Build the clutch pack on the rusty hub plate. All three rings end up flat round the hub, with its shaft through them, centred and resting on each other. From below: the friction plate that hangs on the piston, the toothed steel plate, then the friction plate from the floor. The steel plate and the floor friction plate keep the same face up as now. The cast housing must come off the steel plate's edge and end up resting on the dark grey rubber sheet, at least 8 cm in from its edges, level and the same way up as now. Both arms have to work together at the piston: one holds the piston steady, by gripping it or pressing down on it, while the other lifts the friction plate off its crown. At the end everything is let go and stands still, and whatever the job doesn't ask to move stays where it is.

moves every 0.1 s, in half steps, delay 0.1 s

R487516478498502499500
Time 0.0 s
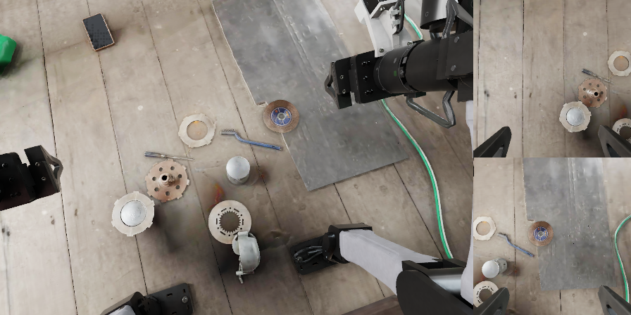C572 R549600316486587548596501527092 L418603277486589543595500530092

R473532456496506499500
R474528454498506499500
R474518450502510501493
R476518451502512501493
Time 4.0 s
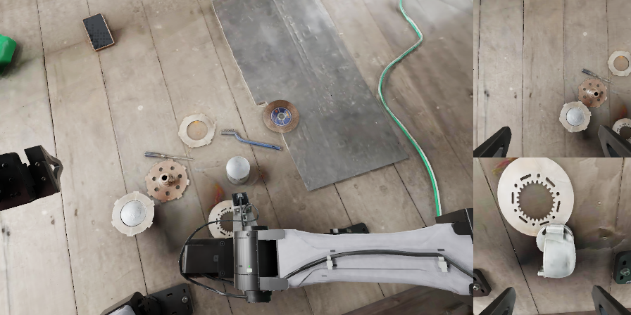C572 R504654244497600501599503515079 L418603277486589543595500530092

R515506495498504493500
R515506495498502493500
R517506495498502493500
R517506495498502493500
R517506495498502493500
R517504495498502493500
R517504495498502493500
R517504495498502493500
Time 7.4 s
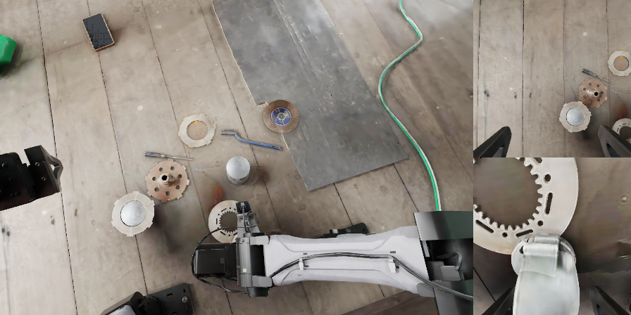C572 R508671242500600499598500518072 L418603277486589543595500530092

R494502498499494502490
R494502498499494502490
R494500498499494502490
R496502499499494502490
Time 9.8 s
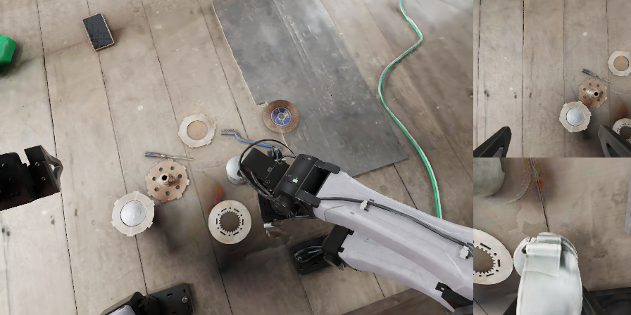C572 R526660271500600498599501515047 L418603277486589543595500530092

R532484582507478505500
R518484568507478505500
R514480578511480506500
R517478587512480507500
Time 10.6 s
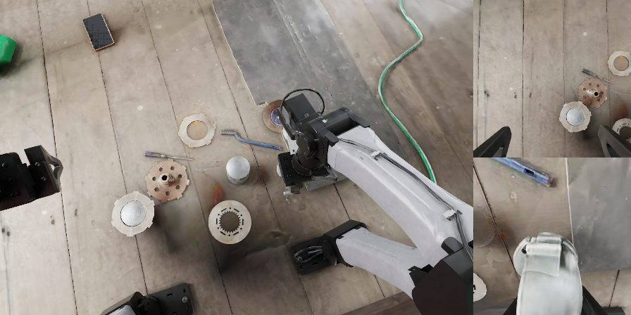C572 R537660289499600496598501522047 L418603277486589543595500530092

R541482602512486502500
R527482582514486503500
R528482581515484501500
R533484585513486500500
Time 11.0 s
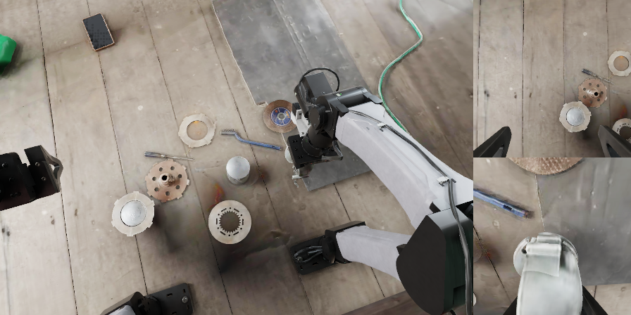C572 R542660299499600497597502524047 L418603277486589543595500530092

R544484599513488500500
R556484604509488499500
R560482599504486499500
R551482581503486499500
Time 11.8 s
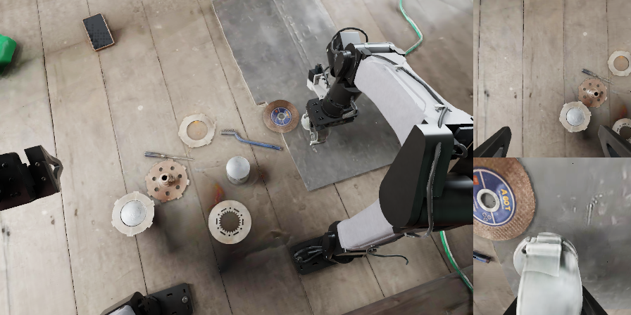C572 R557660323498600497596503527047 L418603277486589543595500530092

R557496578501488498500
R555500571499488497500
R539496544499490497500
R525510524501492498500
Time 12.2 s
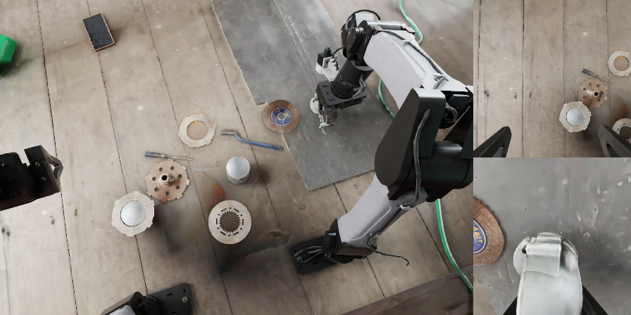C572 R564662335498600497595503530047 L418603277486589543595500530092

R517520511501492498500
R516530510501494498500
R517538513
R517530513
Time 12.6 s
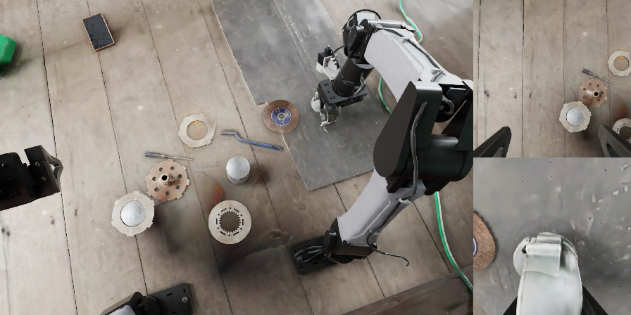C572 R564665335498600495595503531047 L418603277486589543595500530092

R516524514505496498500
R516520514508496496500
R515522512505496498500
R515522512505498498500
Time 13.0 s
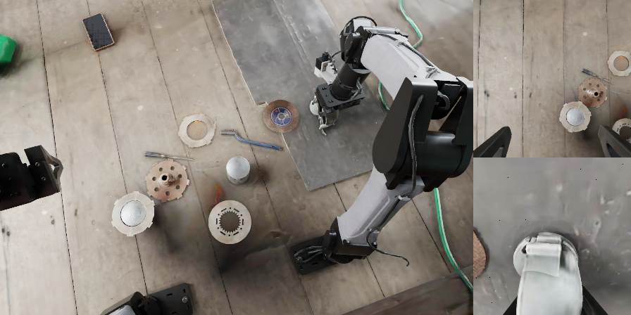C572 R564668335498600495595503531047 L418603277486589543595500530092

R510512514505498498500
R504506512506500496500
R505506510
R505506510
R509506512
R509508512
R509506512
R509506512
R507506511
R509506512
R509506510
R507506511
R507506511
R509506512
R509506512
R509506512
R509506512505502498540 L502530501489490496500
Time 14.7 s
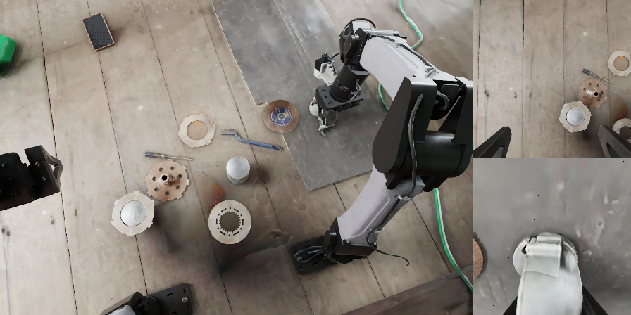C572 R564669335498600496595503532055 L418603277486589543595500530092

R507506511505502498540 L504560501476480491500
R509472510503502497528 L507576498470476489500
R511440506504502495506 L505576493468472488500
R514412507504502495500 L504564484469472491500
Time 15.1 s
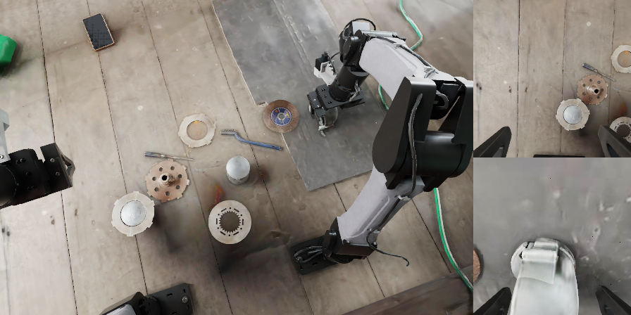C572 R564669337499600498595502531090 L420612277489594532593499536092

R511416504504502495500 L502540484479476494500
R503404492504500495500 L504542482479478494500
R495394479 L507548481475478493500
R490378475504500495500 L509556482471476492500
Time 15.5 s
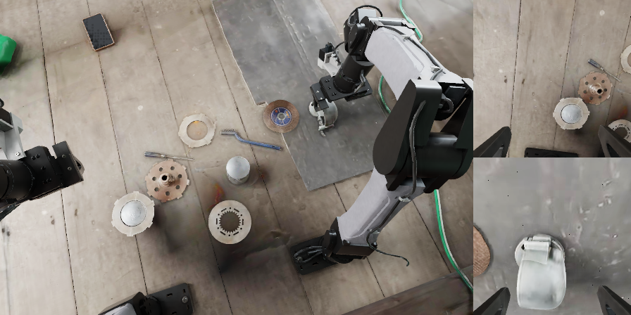C572 R565660338500600499595500531090 L420618278489596524589499545092

R490392479506500496500 L509548482475480493500
R467420462512494502500 L508550479473478492500
R445448446516488508500 L509552480473476492500
R435466440519486511500 L509556480471474492500
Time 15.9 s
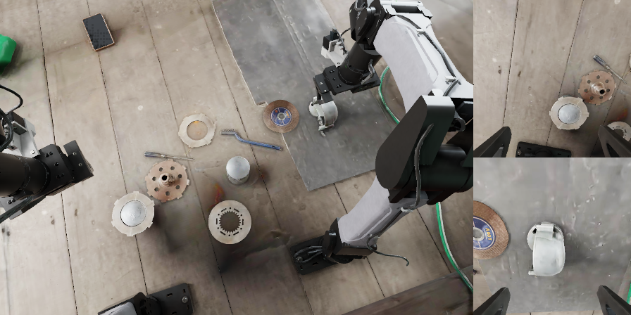C572 R561650332501600503594498534090 L421625278492599514584499554092

R425472453526484516500 L515560482471474485500
R419476470533486521500 L517556483475474482500
R417480472534486523500 L523554485476476478500
R433478486529490519500 L523542485482480480500
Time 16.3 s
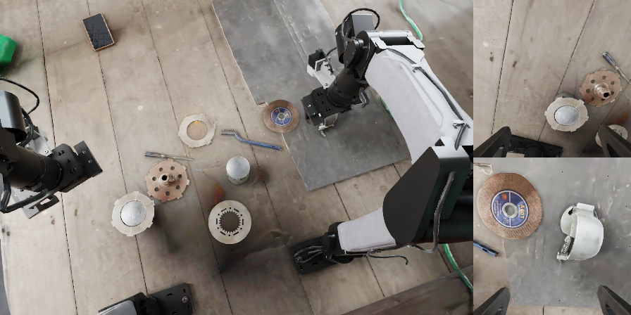C572 R551650322495599511591500541090 L422633278496600504579500561092

R433474486529490519500 L516542491483478481500
R428474482529490519500 L510546497485476482500
R419476466529488519500 L505554504485472482500
R435472478525490518500 L504544501488476485500
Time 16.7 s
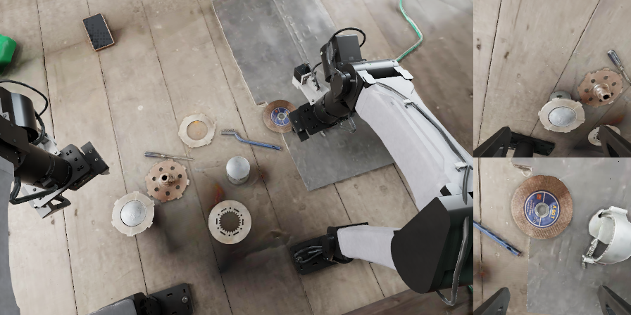C572 R542651316489598519588501547090 L423639278503600498573499568092

R439470482529492515500 L509540493485476484500
R436474477531494514500 L518538485479476482500
R431478468531492514500 L520542480473476480500
R431474468533492514500 L518548481478482484500
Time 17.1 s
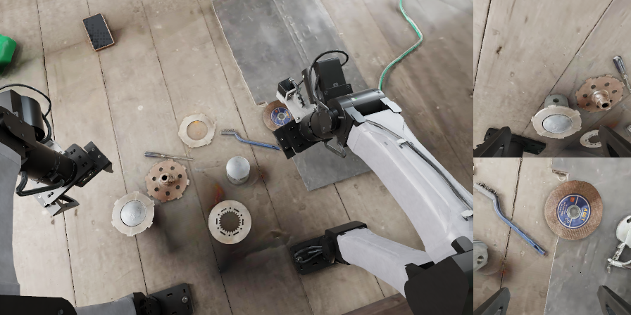C572 R531651308482595527584501554091 L423644279509599493567499574092

R432470475532496516500 L513548483485488488500
R427472473532494518500 L509548488494492493500
R447470489526498516500 L506538496495492496500
R447470489526500516500 L506524496497494497500
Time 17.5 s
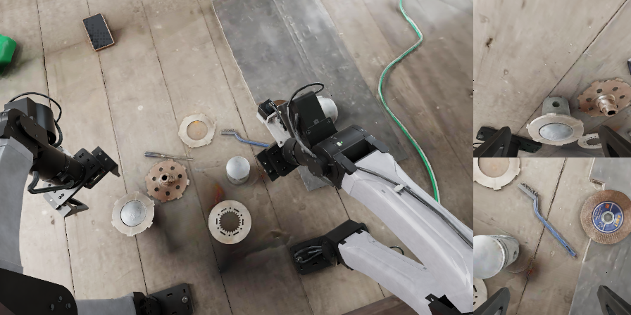C572 R521650299474590534579500561091 L424651278512599490564501577092

R442470485527500519500 L506512496495494496500
R428472469531496520500 L508510490493496495500
R444468484527500520500 L509508488494496493500
R444464490526502522500 L509508486492496493500
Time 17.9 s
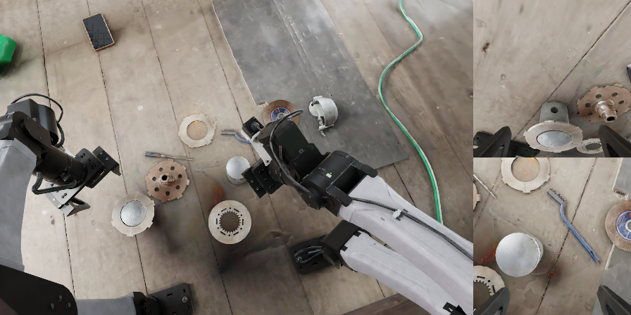C572 R512651292468586539575498566091 L424652279511599491564500577092

R436462487525502526500 L509508486492496493500
R425464472526498529500 L509508486491496495500
R440464484522500527500 L510508484491496495500
R441466487520502527500 L509508486491496495500
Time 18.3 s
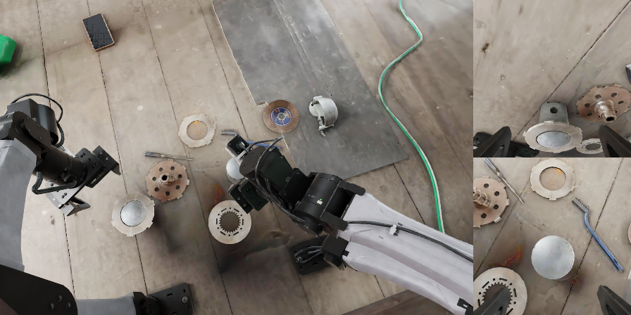C572 R504651285460582542571499570091 L424652280511599492564500577092

R435468485522502527500 L510508484491496495500
R422472469522496527500 L510508484491496495500
R436474483517500523500 L510508484491496495500
R435470485518502526500 L510508484491496495500
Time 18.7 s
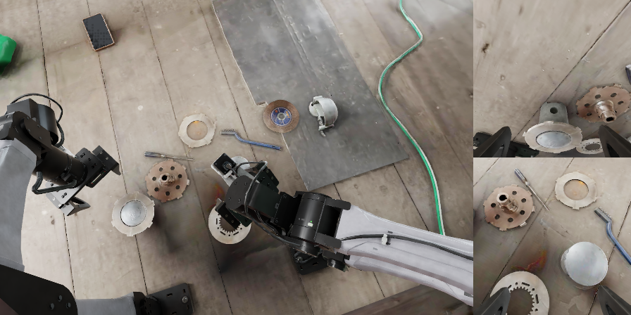C572 R495652278452576544567499574091 L424652280511599492564500577092

R430466481519502528500 L510508484491496495500
R417466465522496532500 L509506486491496495500
R435466480518500528500 L507504488493498495500
R436462483517502530500 L506504489493498495500
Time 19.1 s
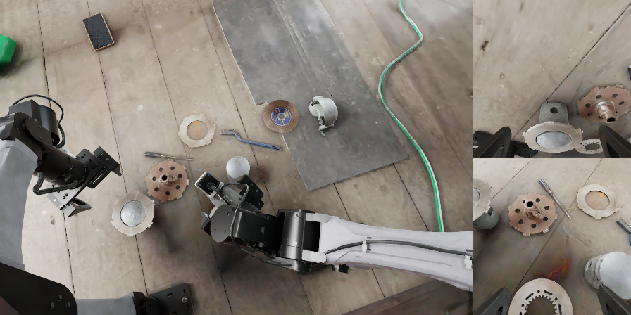C572 R486652271445570545562498578091 L424652279512599490563500578092

R429460478518502532500 L506502489495500496500
R416464461519496535500 L506502489495500496500
R435466474515500529500 L506500489495500496500
R433456480516500531500 L506500489495500496500
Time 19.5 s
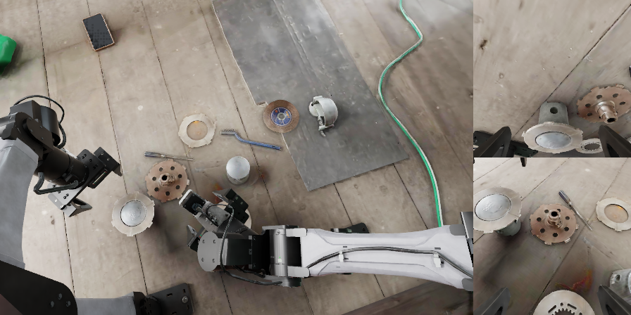C572 R477653265438563547559497581091 L424653279512599490563500578092

R425446477517500534500 L504500489
R412444461519494537500 L504500489
R420442469517496534500 L504500489
R423454472517496534500 L504500489
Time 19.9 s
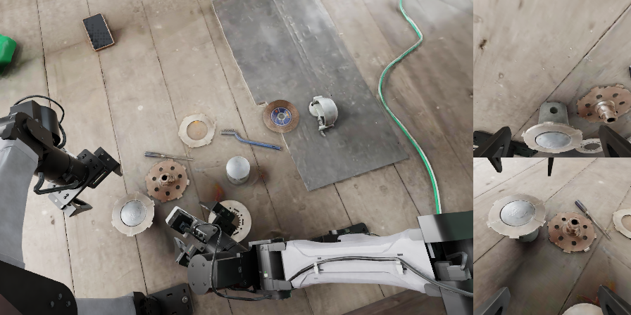C572 R470654259433557547555496583091 L424653279512599490563500578092

R424470470518494532500 L504500489
R430480470517494530500 L504500489
R439496486512496526500 L503500491
R450502503507498526500 L503500491
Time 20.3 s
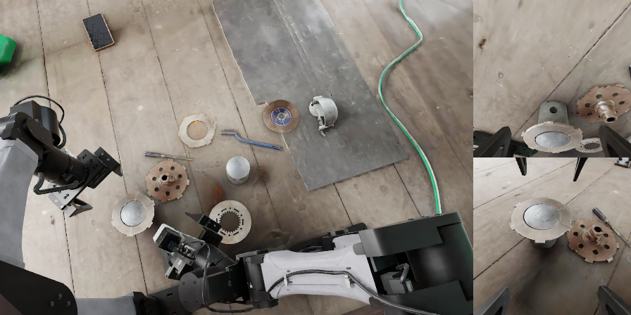C572 R462659254427549547551494586091 L425653279513599490562500578092

R460508511504500523500 L503500492
R467506509504500518500 L502498494
R460492511503500520500 L502498494
R457484514501500522500 L502498494
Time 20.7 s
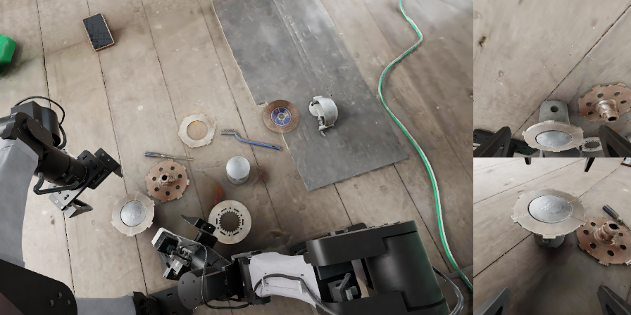C572 R460665254426547547551494586091 L425653278513599489562500578092

R457484514501500520500 L501498496
R458480510502498518500 L501498496
R459476508502498518500 L501498496
R457474508502498518500 L501498496
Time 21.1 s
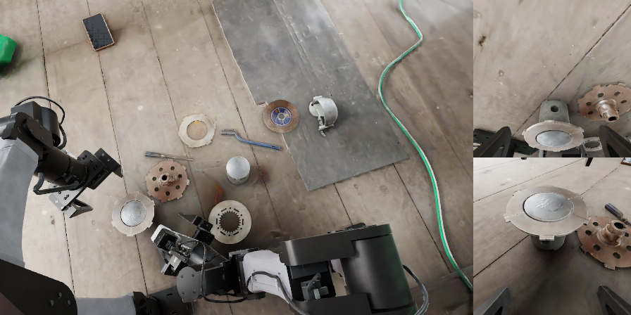C572 R458668256425546548552495585091 L425653278513598489562500578092

R455474507502498518500 L501498496
R460472505500498517500
R465470502501498515500
R468466501501498515500
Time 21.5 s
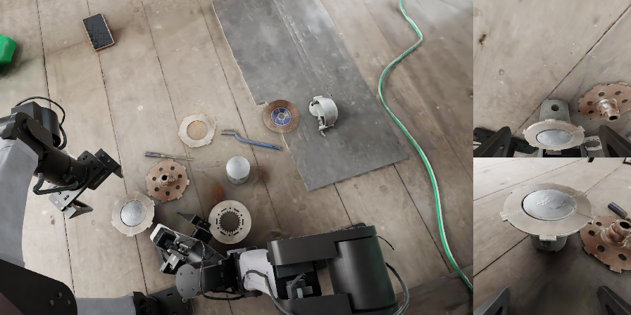C572 R457670256425545548552496586091 L425653278514598488562501578092

R470468502502498513500
R470468502502498513500
R471468502502498513500
R471468502502498513500
R471470502502498513500
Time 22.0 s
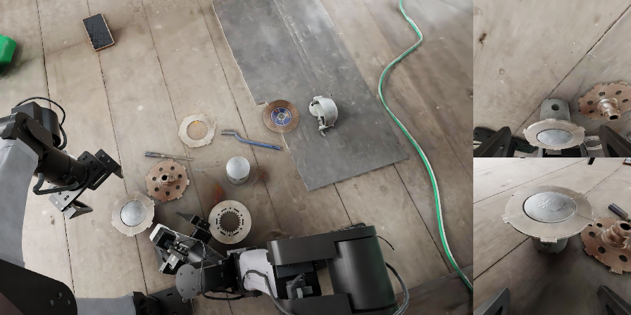C572 R457669256424545548552496586091 L425653278514598488562501578092

R471470502502498511500
R471470502502498511500
R473472503502498511500
R473472503502498511500
R473472503500498511500
R473472503500500511500
R473472503500500511500
R473472505502500511500
R473472505502500511500
R473472505502500511500
R473472505502500511500
R473472505502500511500
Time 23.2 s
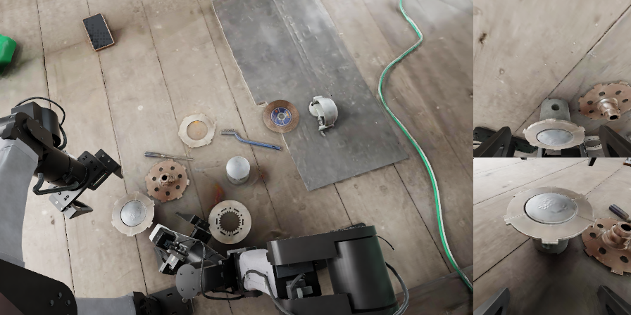C572 R456668256424544548551497586091 L425653278514598488562501578092

R475474504500500511500
R484480503501500509500
R494490500
R496496499
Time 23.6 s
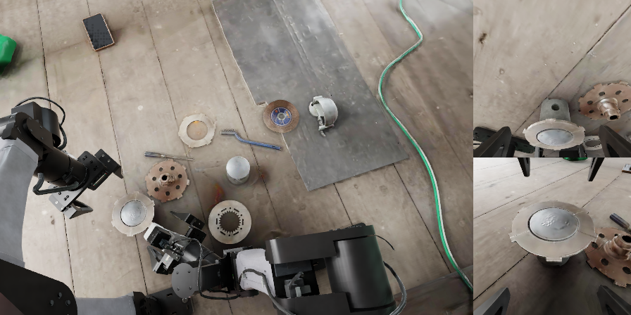C572 R453666256422540548552498586091 L425653278514598488562501578092

hold
hold
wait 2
R487504506 L503516499499500497500
R476512513501498503500 L506532496498500495500
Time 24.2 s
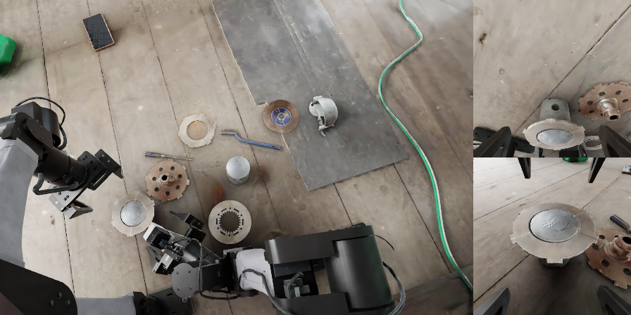C572 R453666256422540548552498586091 L425653278514598488562501578092

R468514518503498503500 L512546491496504492500
R467512520502496505500 L514558490495506490500
R465502515504496508500 L518540496504504495500
R463496514503496510500 L522520504511500500500
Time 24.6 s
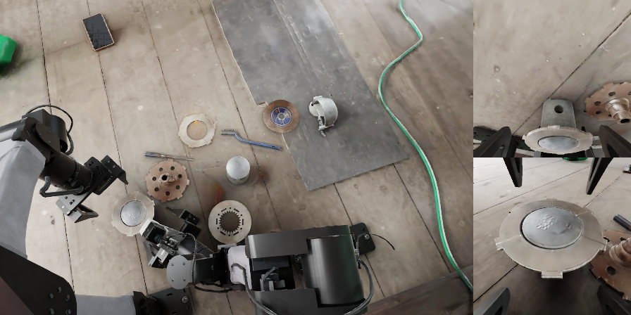C572 R448670261422539549552497585091 L427659274519597482563502577092

R463496514503496510500 L525508501512500502500
R465498515503496510500 L523502500511498504500
R476498508502496507500 L519496505511498504500
R476498506501496504500 L515500501509496503500
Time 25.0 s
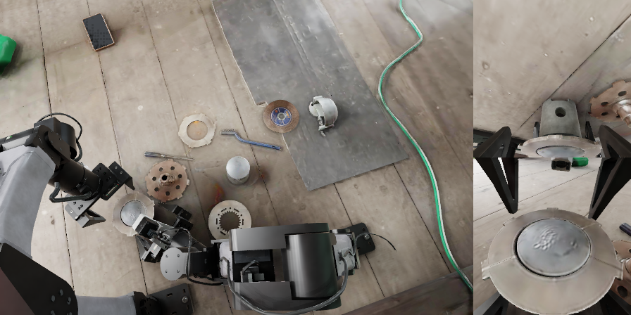C572 R444670263421536550552497585091 L430661272519596482564502577092

R479496505501496504500 L511504498506494502500
R476498508 L513506494506494502500
R485502507 L510502502506494502500
R485502505501498503500 L509500505508494503500
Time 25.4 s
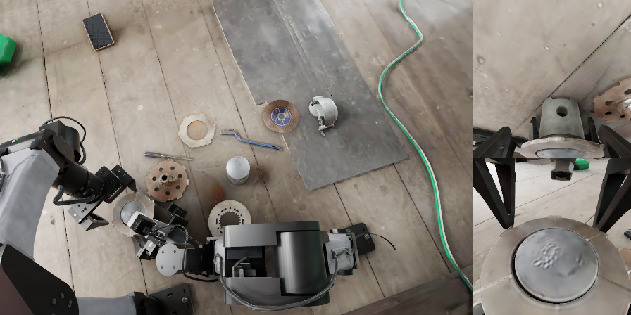C572 R441670264420534549552498586091 L431662270521596480563502577092

R485500505 L506496507509496505500
R483498506501498504500 L506496507509496505500
R482498508501498504500 L505496508509498505500
R488498504 L505496508509498505500
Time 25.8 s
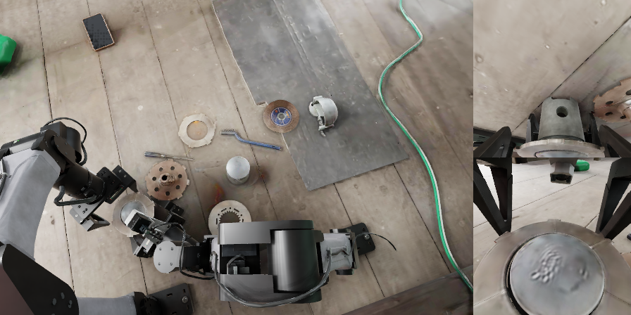C572 R439670266420533550552498585091 L431662270521596480563503578092

R491498501 L504496508509498503500
R496498499 L504496508509496503500
R496500499 L504496508509496505500
L504496508509496505500
L504496508509496503500
L504496508509498503500
L504496508509498503500
L504496508509498505500
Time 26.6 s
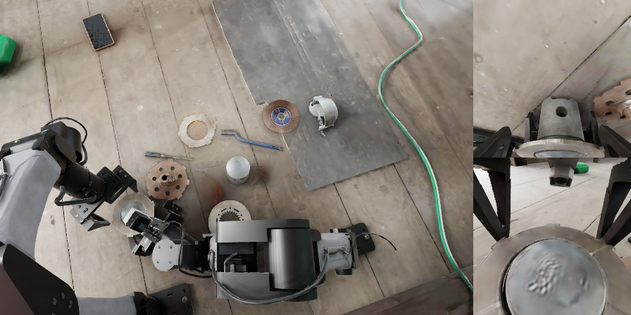C572 R438670266419532550552498586091 L432662270521596480563503578092

L504496508509498505500
L504496508509498503500
L504496508509498503500
L504496508509498505500
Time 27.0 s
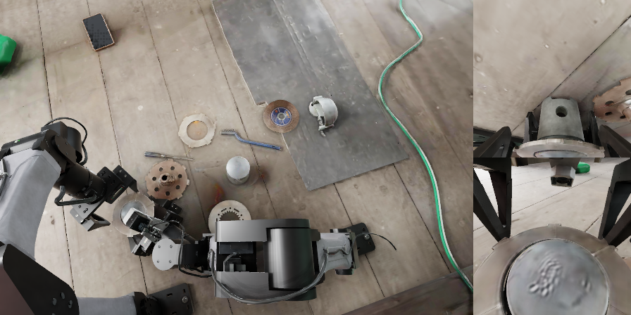C572 R438670266419532549551498586091 L432662270521596480563503578092

L504496508509498505500
L504496508509498503500
L504496508509498503500
L504496508509498505500
L504496508509498505500
L504496508509498503500
L504496508509498503500
L504496508509498505500
L504496508509498505500
L504496508509498503500
L504496508509498503500
L504496508509498505500
L504496508509498503500
L504496508509498505500
L504496508509498503500
L504496508509498503500
L504496508509498505500
L504496508509498505500
L504496508509498503500
L503494510509498503500
L503492510509498505500
L503494510509498505500
L503494510509498503500
L504494508509498503500
L504496508509498503500
L504496508509498505500
L504496508509498505500
L504496508509498503500
L504496508509498503500
L504496508509498505500
L504496508509498505500
L504496508509498503500
L504496508509498503500
L504496508509498505500
L504496508509498505500
L504496508509498503500
L504496508509498503500
L504496508509498505500
L503494510509498505500
L503494510509498503500
L503494510509498503500
L503494510509498505500
L503494510509498505500
L504496508509498503500
L504496508509498503500
L504496508509498505500
L504496508509498505500
L504496508509498503500
L504496508509498503500
L504496508509498505500
L504496508509498505500
L504496508509498505500
L504496508509498503500
L504496508509498503500
L502494507508498503500
L502496507508498503500
L502496505508498503500
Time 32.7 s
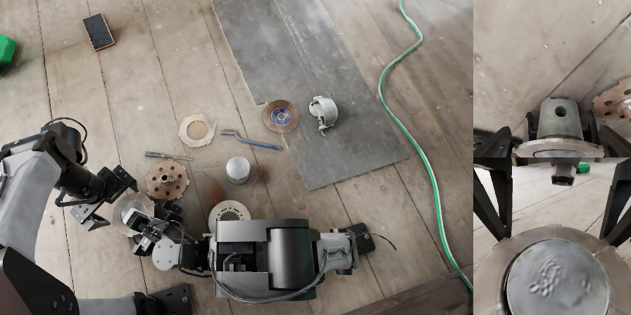C572 R438670266419532549551498586091 L432662271520596481563502578092

L502496505508498503500
R500498500500502500494 L502496505506498502500
R500500500500500500494 L502496505506498502500
R500500500500500500488 L502496507506498502500
R501500498500500500488 L502496507506498502500
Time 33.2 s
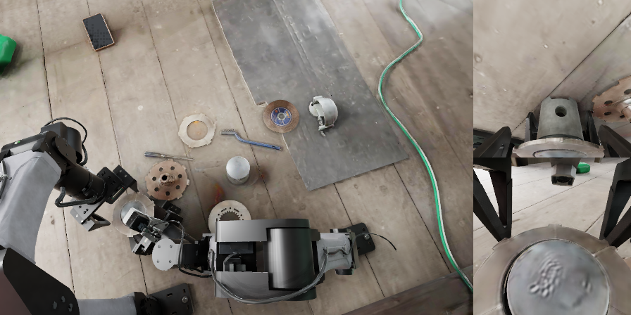C572 R438670266419532549551498586082 L432662271520596481563502578092

R501500498500500500488 L502496507506498502500
R501500498500500500488 L502496507506498502500
R501500498500500500488 L502496507506498502500
R501500498500500500488 L502496505506498502500
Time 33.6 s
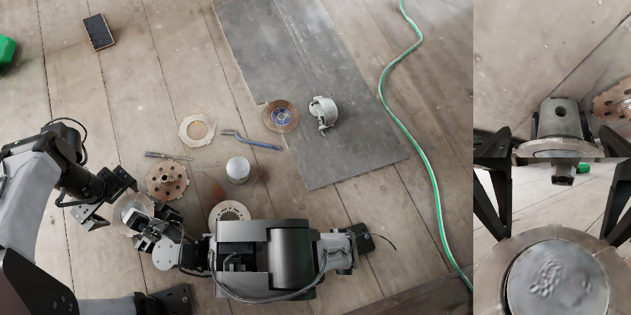C572 R438670266419532549551498586062 L432662271520596482563502578092

R501500498500500500488 L502498505
R501500498500500500488
R500500500500500500488
R500500500500500500494
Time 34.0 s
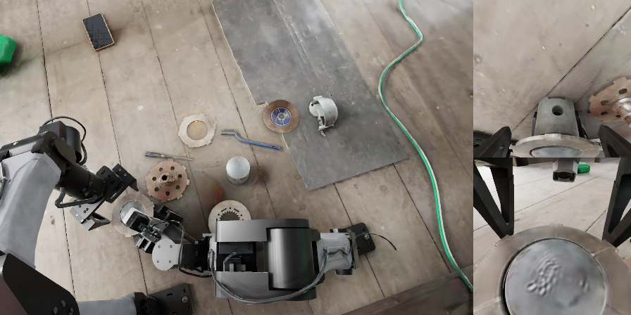C572 R438670266419532549551498586059 L432661272519597484562501578092

R500500500500500500494
R501500498500500500494 L505500498
R501500498500500500504 L507500494
L509498493
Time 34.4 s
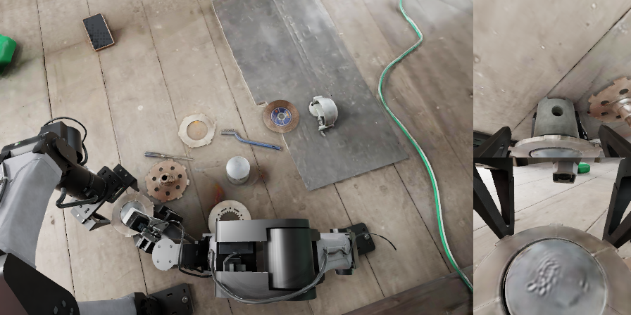C572 R438670266419532549551498586059 L433662271519597483562501578092

L509498493
L508498495
L508498495
L506498496
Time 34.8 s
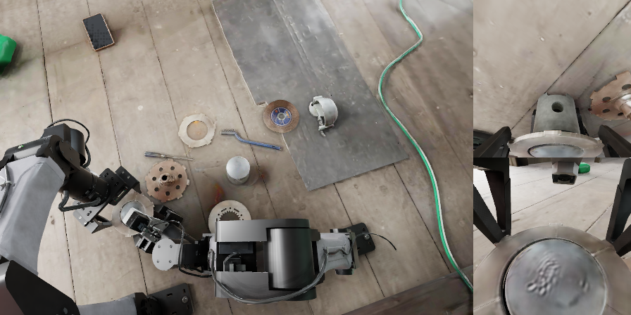C572 R438670266419532549551498586059 L434662270519597484562501578092

L503498497
hold
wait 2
L501500498500500500494
L501500498500500500494
